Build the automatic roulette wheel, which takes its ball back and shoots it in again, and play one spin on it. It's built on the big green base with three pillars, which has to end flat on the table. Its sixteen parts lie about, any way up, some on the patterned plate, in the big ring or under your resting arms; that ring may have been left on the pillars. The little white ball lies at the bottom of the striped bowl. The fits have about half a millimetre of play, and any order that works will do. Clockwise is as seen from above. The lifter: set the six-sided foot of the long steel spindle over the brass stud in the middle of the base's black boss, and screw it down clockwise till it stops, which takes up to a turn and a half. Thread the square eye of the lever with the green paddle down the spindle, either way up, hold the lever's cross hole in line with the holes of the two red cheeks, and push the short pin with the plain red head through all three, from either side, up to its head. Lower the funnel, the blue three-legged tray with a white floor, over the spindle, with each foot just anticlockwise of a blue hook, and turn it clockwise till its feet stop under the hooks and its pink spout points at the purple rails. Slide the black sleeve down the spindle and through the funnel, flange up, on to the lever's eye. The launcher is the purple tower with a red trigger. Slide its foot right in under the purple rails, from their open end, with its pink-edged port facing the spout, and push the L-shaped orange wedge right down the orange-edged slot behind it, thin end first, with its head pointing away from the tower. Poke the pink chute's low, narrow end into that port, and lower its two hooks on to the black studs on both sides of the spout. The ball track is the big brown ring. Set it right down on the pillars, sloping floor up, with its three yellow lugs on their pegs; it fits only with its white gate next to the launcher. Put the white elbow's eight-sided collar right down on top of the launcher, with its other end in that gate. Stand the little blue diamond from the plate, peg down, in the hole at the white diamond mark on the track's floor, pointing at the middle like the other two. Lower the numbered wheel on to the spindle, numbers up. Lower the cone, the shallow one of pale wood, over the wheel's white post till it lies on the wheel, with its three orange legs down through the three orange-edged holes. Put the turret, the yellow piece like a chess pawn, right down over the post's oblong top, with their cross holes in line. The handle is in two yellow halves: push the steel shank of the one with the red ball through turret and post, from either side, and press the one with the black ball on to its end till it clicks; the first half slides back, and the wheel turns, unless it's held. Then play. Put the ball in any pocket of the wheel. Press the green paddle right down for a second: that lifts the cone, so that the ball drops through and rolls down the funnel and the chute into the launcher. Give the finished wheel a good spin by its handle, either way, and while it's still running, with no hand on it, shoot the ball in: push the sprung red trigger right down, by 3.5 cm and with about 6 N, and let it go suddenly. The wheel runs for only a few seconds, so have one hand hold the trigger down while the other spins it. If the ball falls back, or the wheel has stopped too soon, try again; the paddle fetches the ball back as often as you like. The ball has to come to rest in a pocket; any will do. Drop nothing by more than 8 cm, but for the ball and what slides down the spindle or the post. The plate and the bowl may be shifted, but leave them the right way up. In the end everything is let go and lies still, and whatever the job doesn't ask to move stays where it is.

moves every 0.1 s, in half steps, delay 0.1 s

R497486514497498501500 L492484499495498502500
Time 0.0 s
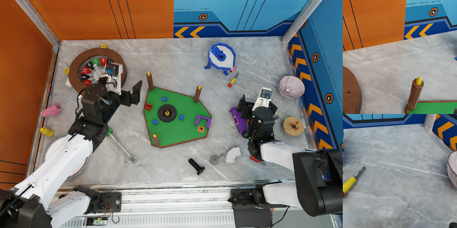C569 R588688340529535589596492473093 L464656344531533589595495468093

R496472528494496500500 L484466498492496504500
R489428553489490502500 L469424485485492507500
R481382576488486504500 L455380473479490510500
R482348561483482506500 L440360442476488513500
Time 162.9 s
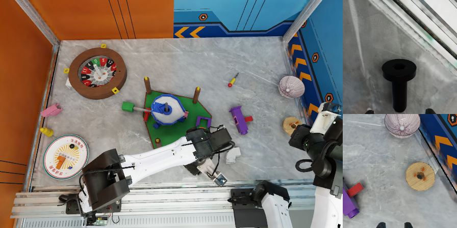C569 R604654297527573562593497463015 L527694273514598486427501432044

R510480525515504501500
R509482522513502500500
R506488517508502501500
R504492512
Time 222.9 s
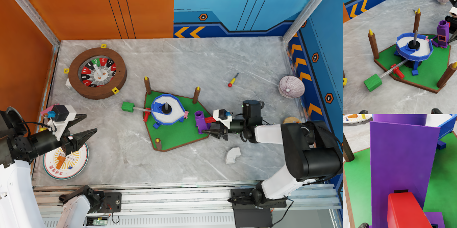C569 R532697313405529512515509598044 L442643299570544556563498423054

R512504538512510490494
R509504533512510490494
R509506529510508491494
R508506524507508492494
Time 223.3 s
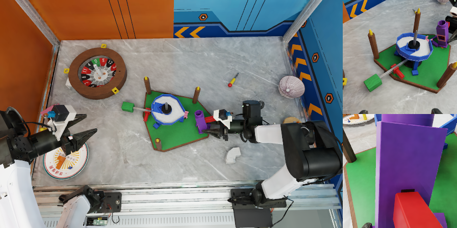C569 R532697312405528511514510598039 L442643299570544556563498423054

R508504520506506494495
R505504515504504495507
R504504508
R504504508501504496500
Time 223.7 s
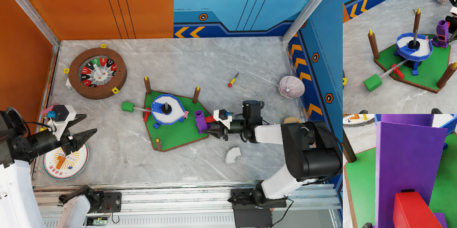C569 R532697312405528511514510598038 L442643299570544556563498423054

R504504508
R504504508
R504504508
R504504508
R504504508
R504504508
R504504508
R504504508
R504504508
R504504508
R504504508
R504504506
R502504505
R502502505
R503500499501500498505
R501500492
R499498485500500500500
R497498478
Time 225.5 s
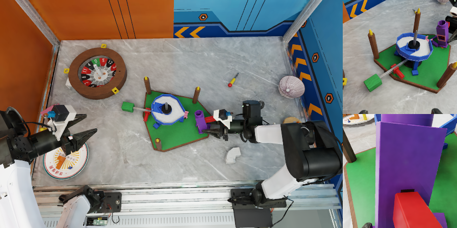C569 R532697312405529511515510598038 L442643299570544556563498423054

R495498473503504503500
R494498470504504506500
R491498471502502507500
R491496471503502510505
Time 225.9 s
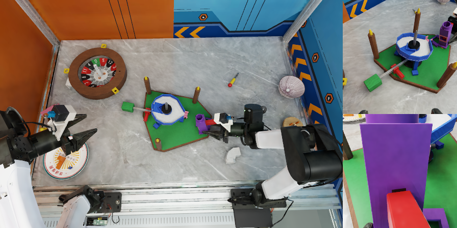C569 R533698311406529518519504598036 L442643299570544556563498423054

R490494469504502512500
R488494468502498511500
R486496469502496513500
R484496469500494513500
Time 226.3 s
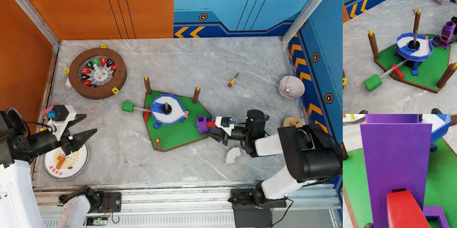C569 R534697310407526525526499597036 L442643299570544556563498423054

R484496467500490511500
R484496469497488509500
R486496469495486507500
R486498469494486506500
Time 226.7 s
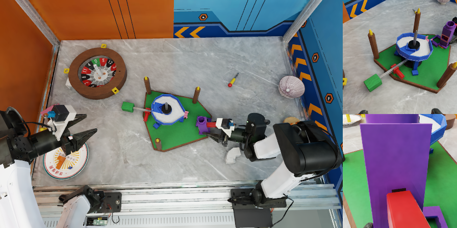C569 R534697310407523528528497596036 L442643299570544556563498423054

R486498469494486506500
R486498469494486506500
R490496475495488507500
R494496483496490505500
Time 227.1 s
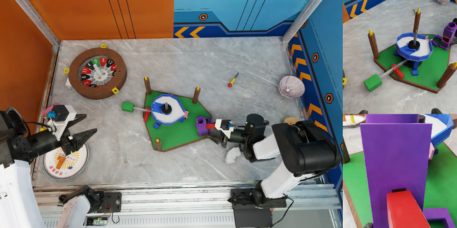C569 R532697308406523526526498597036 L442643299570545556563498423054

R496498488497494503500
R498498495
hold
hold
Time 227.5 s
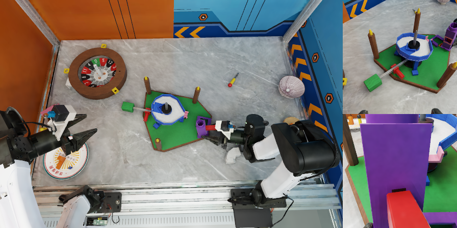C569 R532697307405521522523500597036 L442643299570544556563498423054

hold
hold
hold
hold
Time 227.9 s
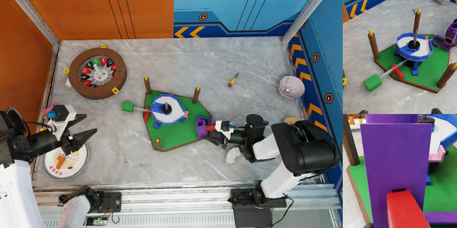C569 R532697306405521522522501597036 L442643299570544556563498423054

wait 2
R501498503
R501498504506500502500
R499498504509500503500
R497502503513500505500
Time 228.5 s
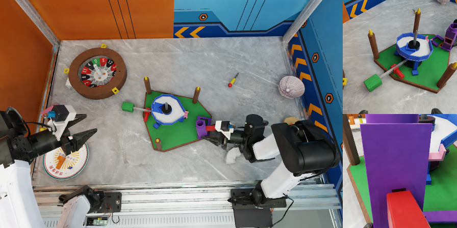C569 R532697306405521522522501597036 L442643299570544556563498423054

R497508501514500507500
R496506499512498507500
R498500499511498506500
R498500499508500503500
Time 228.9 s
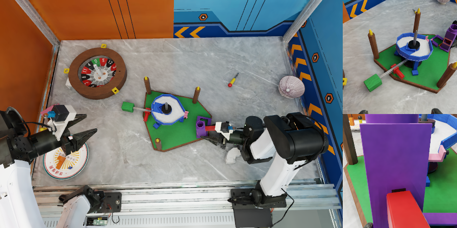C569 R531698307404517522522496597036 L442643299570544556563498423054

R499500497
hold
R501502496
R501504496
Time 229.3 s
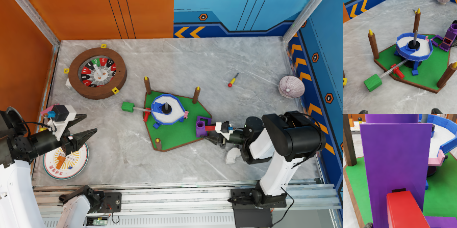C569 R531698307404516523522493597036 L442643299570544556563498423054

R502506494
R501504496
hold
hold
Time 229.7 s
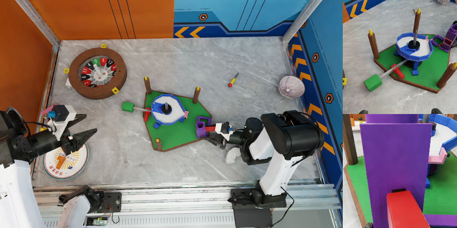C569 R531698307404516523522494597036 L442643299570544556563498423054

hold
R500502500498500499490
hold
R500502500498500499514
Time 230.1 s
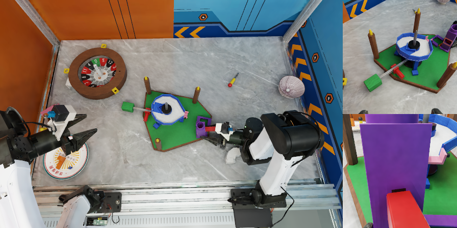C569 R531698307404516523522493597036 L442643299570545556563498423054

hold
hold
R502502501498500499490
R502502501498500499490
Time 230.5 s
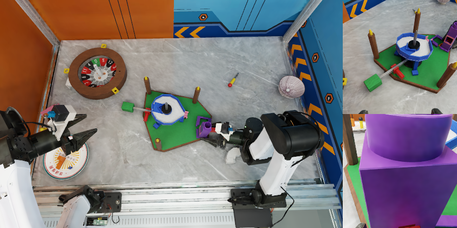C569 R531698307404516523522494597046 L442643299570545556563498423054

R502502501500500500495
R501500503
hold
hold
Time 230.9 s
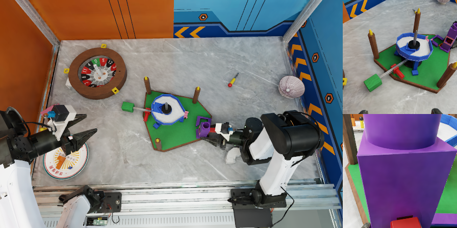C569 R531699306404516522522495598039 L442643299570545556563498423054

R499498502502500501511
R499498502502500501511
R499498502502500501506
hold
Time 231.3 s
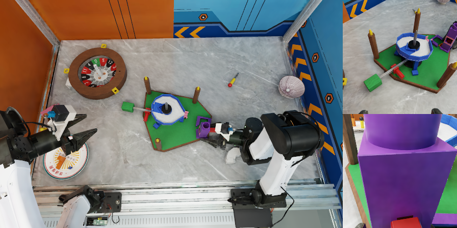C569 R531699306404516522521495598050 L442643299570545556563498423054

hold
hold
hold
hold
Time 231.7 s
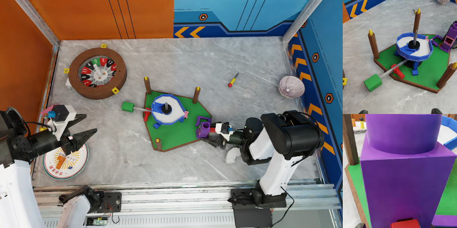C569 R531698306404516522521494597050 L442643299570545556563498423054

hold
hold
hold
R500500500497494497500
R501502498496490494500
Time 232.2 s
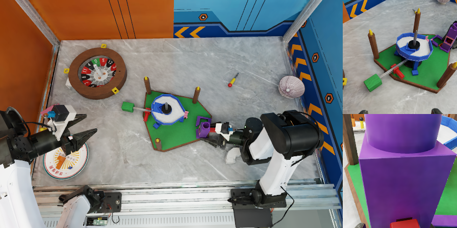C569 R531699307404516522521494598050 L442643299570545556563498423054

R499500497491480488500
R498500493489472483500
R500506487485472484500
R503518474478474484500
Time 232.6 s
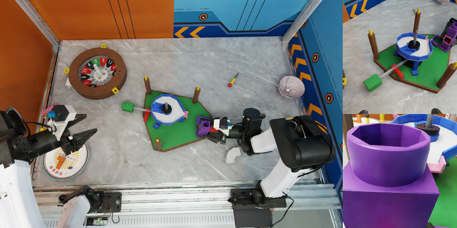C569 R530696310403520514512490599050 L442643299570545556563498423054

R506524462474482489500
R507518462479490492500
R506508466486494497500
R504498478492496499500
